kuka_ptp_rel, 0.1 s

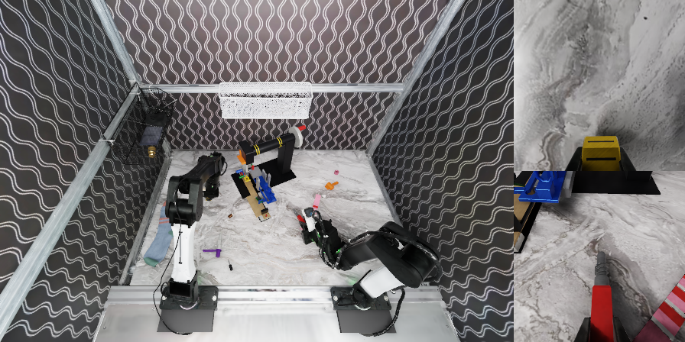R joints 36 90 10 48 11 4, 283 -136 37, 79 35 -51, 42 -91 3, 16. L joints -8 129 100 -64 -16 -108, 419 294 32, -2 28 -96, 99 17 3, 24. Camera -125 62 900, 63 0 -78, 0 -100 0

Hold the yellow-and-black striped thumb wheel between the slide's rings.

R: PTP_REL {A1 3.08, A2 1.03, A3 1.41, A4 -0.77, A5 2.59, A6 1.03}
R: GRIP(0.0)
L: PTP_REL {A1 -0.03, A2 -0.08, A3 -0.14, A4 0.21, A5 -0.07, A6 -0.10}
L: GRIP(0.0)
